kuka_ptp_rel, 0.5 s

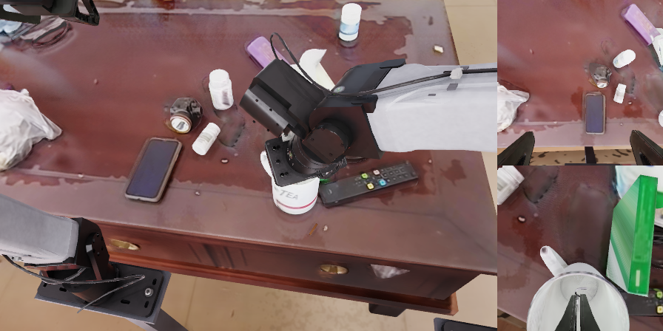R joints 64 98 69 -38 17 33, 219 21 94, 43 21 -88, 45 -89 1, 5. L joints 13 77 99 -83 6 11, 278 356 303, 48 0 -88, 1 -100 1, 92. Camera -109 -10 554, 55 18 -81, 19 -98 -9

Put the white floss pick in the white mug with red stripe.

R: PTP_REL {A1 -0.20, A2 -0.01, A3 0.16, A4 -0.28, A5 -0.29, A6 -0.05}
R: GRIP(18.8)
L: PTP_REL {A1 0.06, A2 -0.36, A3 -1.67, A4 1.57, A5 1.38, A6 1.53}
